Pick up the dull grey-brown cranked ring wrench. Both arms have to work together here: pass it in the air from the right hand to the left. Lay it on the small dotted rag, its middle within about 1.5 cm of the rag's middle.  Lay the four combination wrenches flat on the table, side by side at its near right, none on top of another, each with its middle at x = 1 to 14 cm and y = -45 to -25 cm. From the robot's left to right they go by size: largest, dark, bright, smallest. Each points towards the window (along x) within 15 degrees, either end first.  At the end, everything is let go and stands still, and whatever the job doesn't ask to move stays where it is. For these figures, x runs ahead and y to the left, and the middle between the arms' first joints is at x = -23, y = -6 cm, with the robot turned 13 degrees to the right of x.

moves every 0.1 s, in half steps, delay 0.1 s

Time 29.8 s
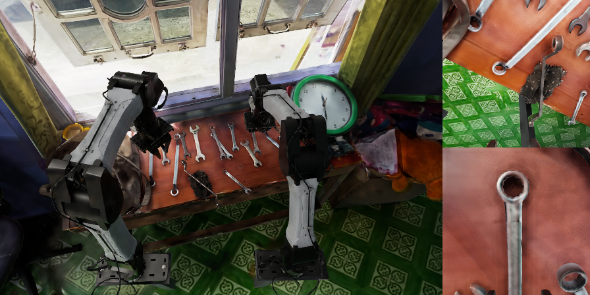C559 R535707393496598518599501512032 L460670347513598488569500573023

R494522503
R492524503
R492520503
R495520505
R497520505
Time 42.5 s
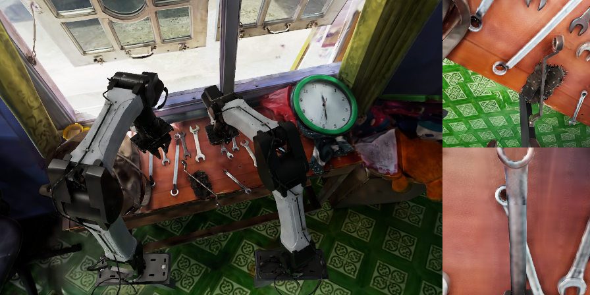C559 R505700377494598516595501531010 L460671347513598488569500573023

R667464443504506499492
R665492445
R655498455509498503492
R627498470515494504492
R608500481517494503492
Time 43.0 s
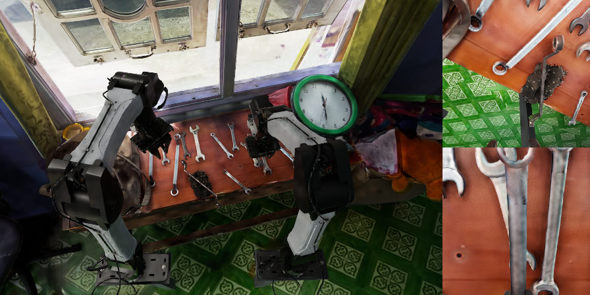C559 R541702361497599510598501521010 L460671347513598488569500573023

R564510498517490503492
R532520509517488503492
R507508519515488504492
R500492522515492504492
R498482525512494502492
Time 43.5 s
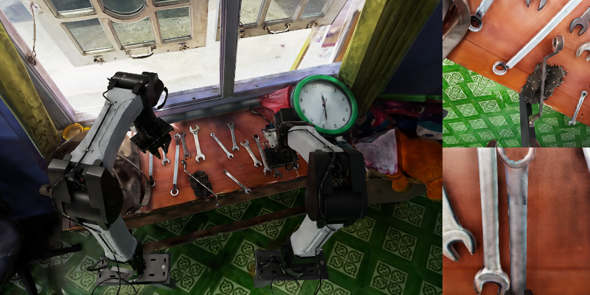C559 R549708358496599513597501524010 L460671347513598488569500573023

R501482518511496502492
R502484514508496501492
R502484512508496501492
R502484510506498501492
R501484508
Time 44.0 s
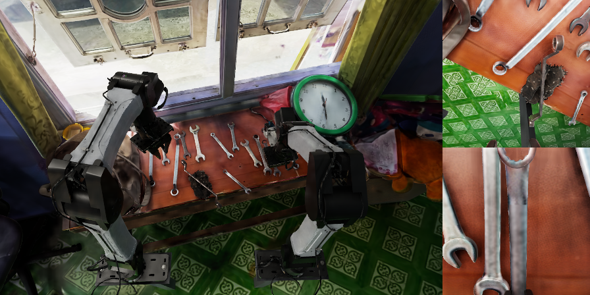C559 R549707360495599515597501526010 L460671347513598488569500573023

R501486508
R501486506
R501490506
R501494504
R501496504
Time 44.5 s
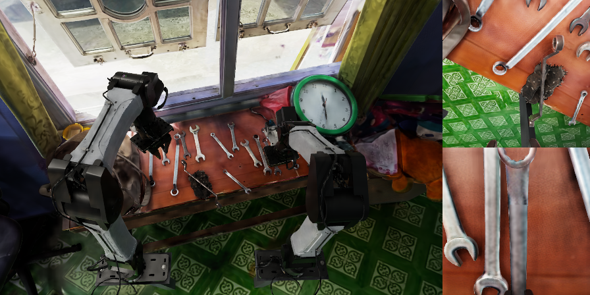C559 R549706360495598517597501526010 L460671347513598488569500573023

R498498502
R500498502
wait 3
R502514500
R504526499
R504536499
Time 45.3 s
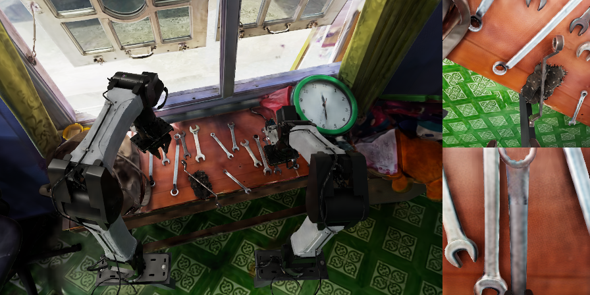C559 R549705361495598519597500526010 L460671347513598488569500573023

R504548497
R502556489
R500560488492500501492
R500548488492500501492
R500538490
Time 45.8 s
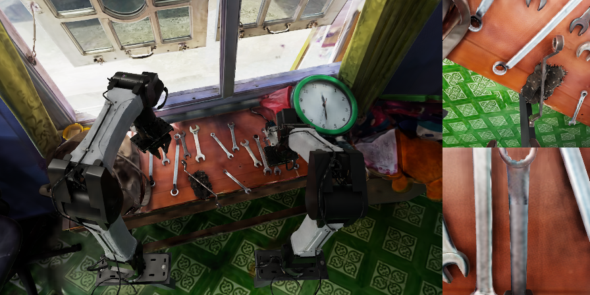C559 R550710362494598520597500525010 L460671347513598488569500573023

R500530488494498499514
R500530486494498499514
R499530484492498499511
R501532482492500499500
R501528482492500499500
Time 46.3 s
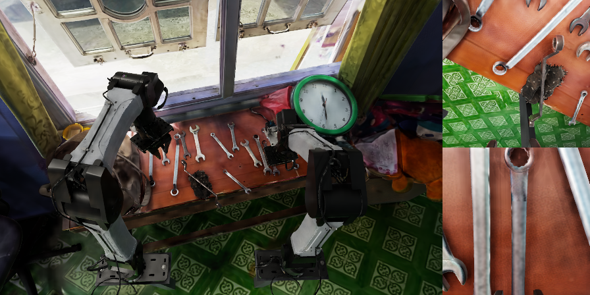C559 R550712362494598519597501525022 L460671347513598488569500573023

R500520488
R499486496
R500460502
R487422506500498500500
R472386517
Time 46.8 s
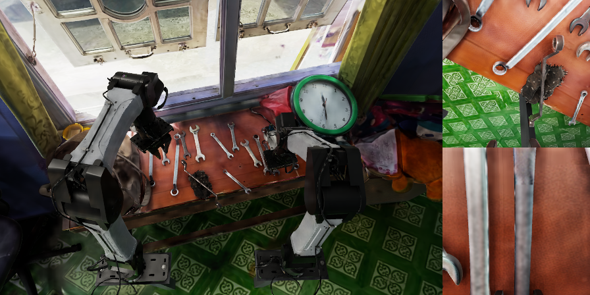C559 R550712360494599515597502525022 L460671347513598488569500573023

R427392536506486499500
R381420543504474499500
R351464542498468498507
R349496542491470497507
R357508543491474497507
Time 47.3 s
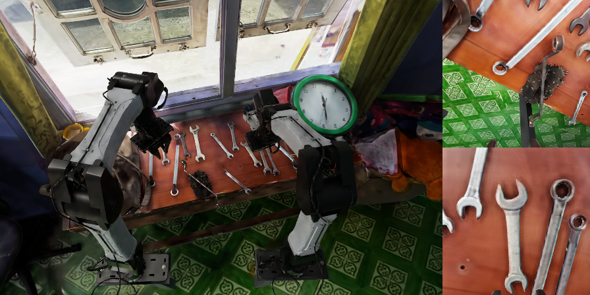C559 R526698372490598519590501544028 L460671347513598488569500573023

R362502548495476497500
R389514542498482498500
R416532530500488498500
R461548508497496496500
R485550504
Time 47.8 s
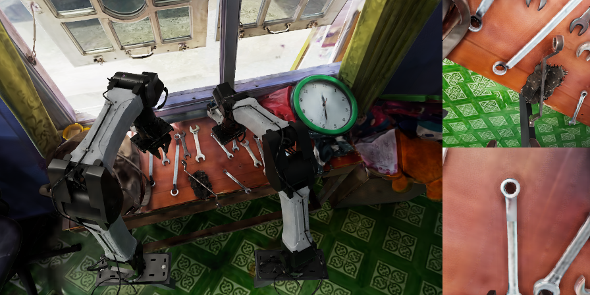C559 R505706379488598513582502557032 L460671347513598488569500573023

R491526507
R493514505
R494506503
R496504501
R497506496
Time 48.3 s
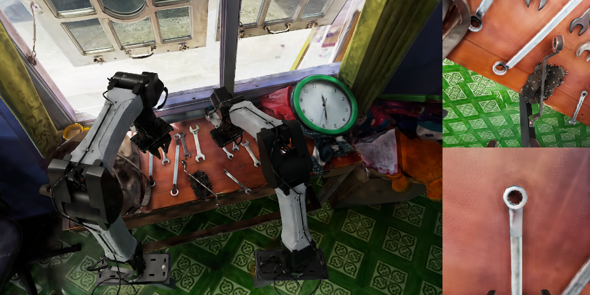C559 R504708381488598515582502557032 L460671347513598488569500573023

R497506496
R497506496
R497504496
hold
hold
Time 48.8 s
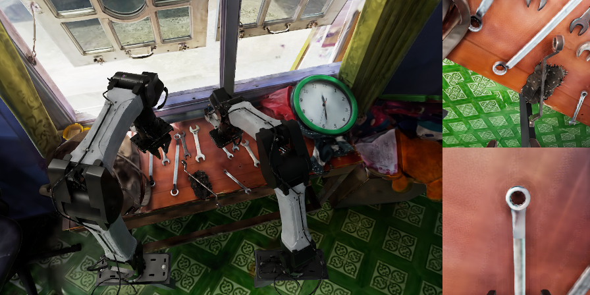C559 R504709380488598515583501556032 L460671347513598488569500573023

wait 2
R502506500500498500500
R502512502500496500500
R504516501500494500500
R503512504500494500500
R503512504
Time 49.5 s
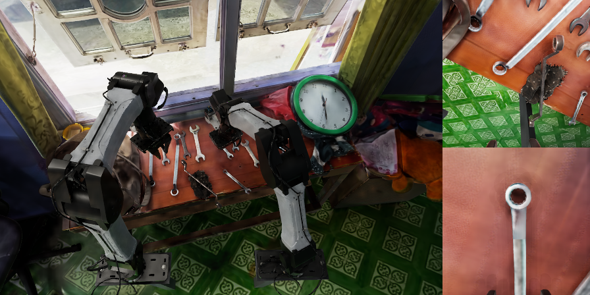C559 R504711380489598514582501557032 L460671347513598488569500573023

R503512506
R503514506
R503516504
R503518504
R503516504
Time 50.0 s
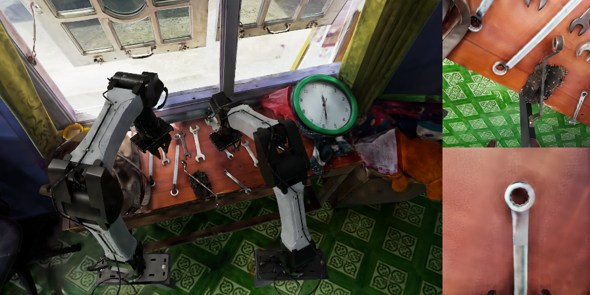C559 R504714379489598514582501557032 L460671347513598488569500573023

R503516504
R500500500500500500500
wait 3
R500500500500500500469
R500500500500500500469
R500500500500500500489
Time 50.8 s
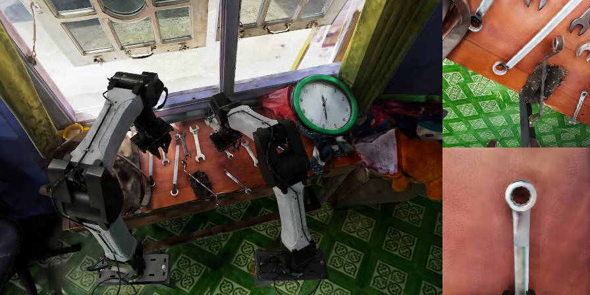C559 R504714379489598514582501557008 L460671347513598488569500573023

R500500500500500500494
R500500500500500500494
R500500500500500500494
R500476500
R500454500
R504408499
R507364503
R553370488505508503494
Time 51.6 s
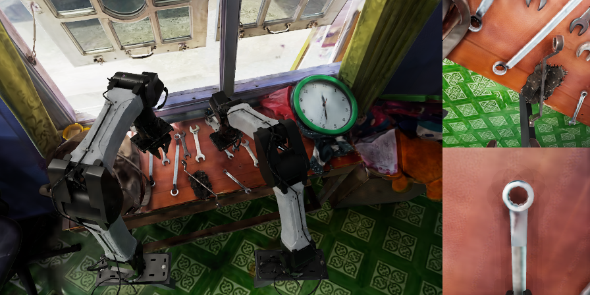C559 R504709379491599511582502557008 L460671347513598488569500573023

R604388467507516503494
R655432443504524501494
R679468439502528502494
R674492446504526501494
R661498456509522503494
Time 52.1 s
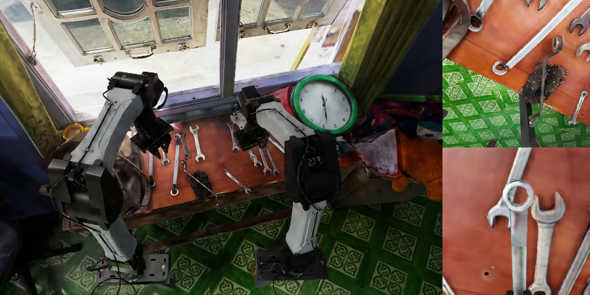C559 R532700367494599510591502541008 L460671347513598488569500573023

R637498468513518504494
R622500477517516503494
R576510492517506503494
R539520504515498504494
R507508517515492504494
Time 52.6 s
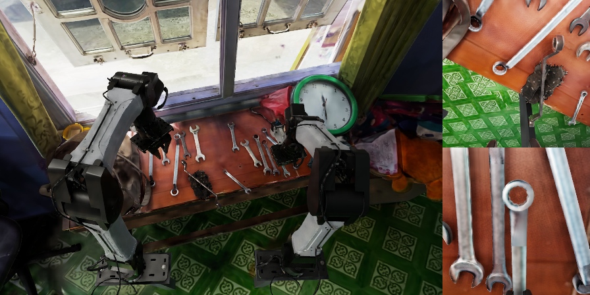C559 R556707359496599511596501528008 L460671347513598488569500573023

R499494520515492504494
R499488518513494504493
R498488512509496505493
R497486509507498503494
R499486506507498503493
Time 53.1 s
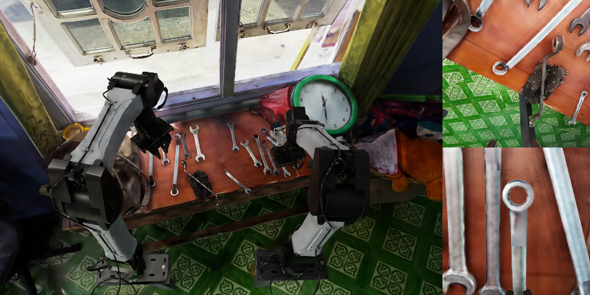C559 R556708360495599514595500530008 L460671347513598488569500573023

R499486506505498503493
R499486506
R501488504
R503488504
R503490504
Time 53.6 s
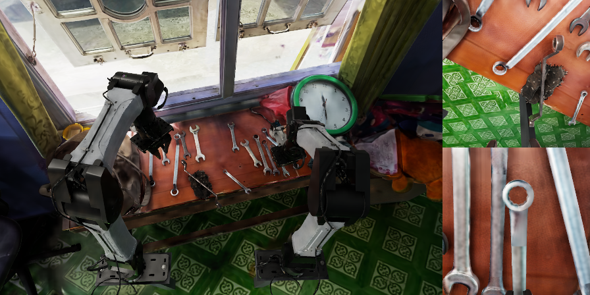C559 R555707361493599515595501531008 L460671347513598488569500573023

R502494502
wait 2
R503512504
R503524508504502499493
R505534505
R502546502
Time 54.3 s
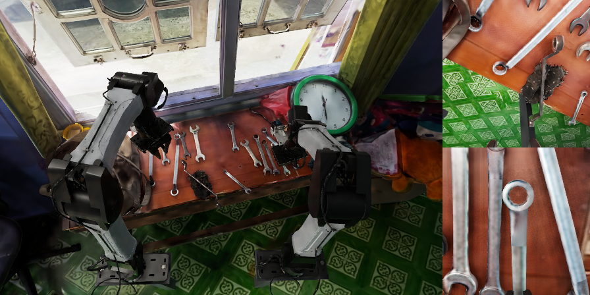C559 R556707362494598519595500531008 L460671347513598488569500573023

R501550496
R501552496
R501544496
R501536494
R501528494496500501514
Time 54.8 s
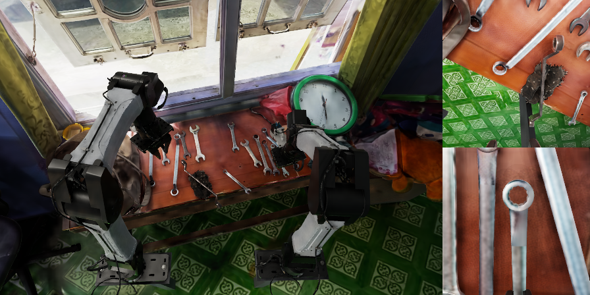C559 R556711363494598520595500531008 L460671347513598488569500573023

R501528492494500501514
R500528488494500501511
R498528486492500501500
R498524486492500501500
R499516492
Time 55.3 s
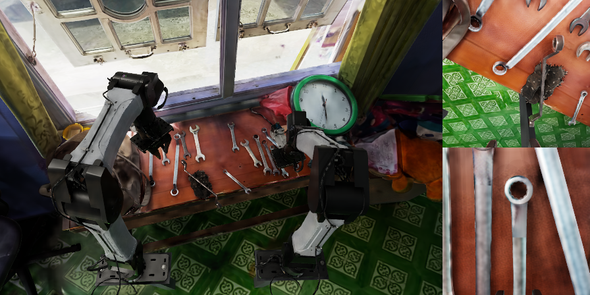C559 R556713362493598518595501531020 L460671347513598488569500573023

R500488498
R500468498
R491432495
R483394497
R441392483506482499500
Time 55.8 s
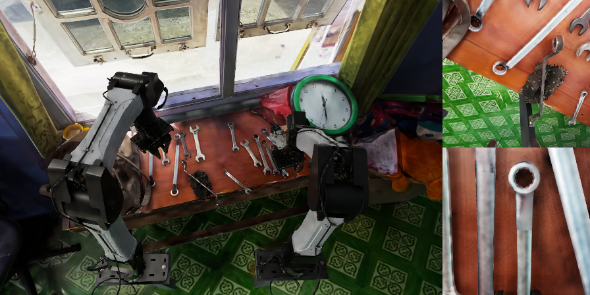C559 R556710361493599516595502531020 L460671347513598488569500573023

R401408461506464499500
R366448432500450498507
R358476421496448499507
R368494420493450497507
R375496427496452499500
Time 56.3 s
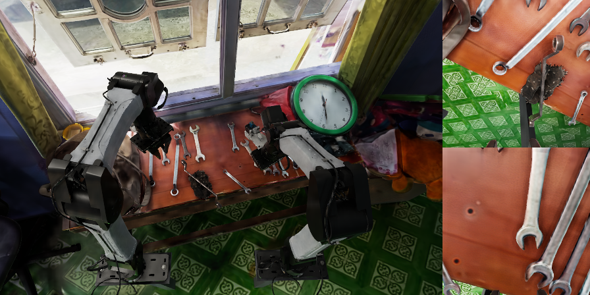C559 R528700351487598514578501562029 L460671347513598488569500573023

R406514446500466498500
R433532462502478500500
R469542483504492499500
R484542501
R491526509506502501500
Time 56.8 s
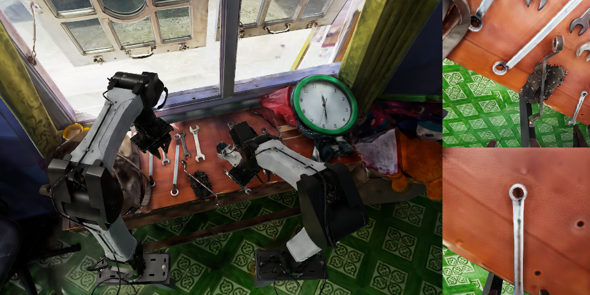C559 R518707343486599510568502573030 L460671347513598488569500573023

R492510511506502501500
R491496509506502501500
R493494507
R496496503
R496496501
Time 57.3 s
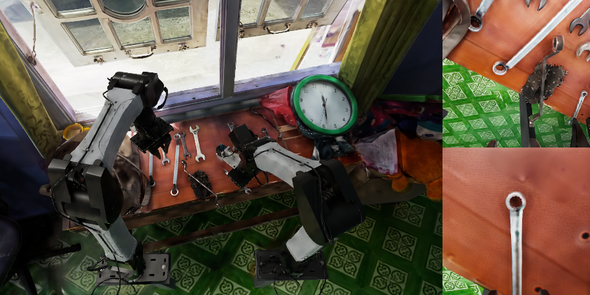C559 R517709344485598512569502573030 L460671347513598488569500573023

R498496500
hold
hold
hold
hold
